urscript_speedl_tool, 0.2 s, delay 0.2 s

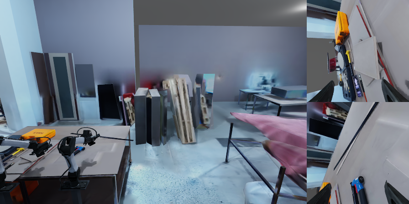R -692 808 1463, 0 46 89, 45 79 -41, 81. L -1191 852 1313, -52 44 73, 41 88 -24, 73. Camera 1041, 0 24 97, 100 0 0

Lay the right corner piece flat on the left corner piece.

speedl(in_tool([0.000, 0.000, 0.000, 0.00, 0.00, 0.00]), a=5) # right
rq_move(28) # right
speedl(in_tool([0.000, 0.000, 0.000, 0.00, 0.00, 0.00]), a=5) # left
rq_move(50) # left
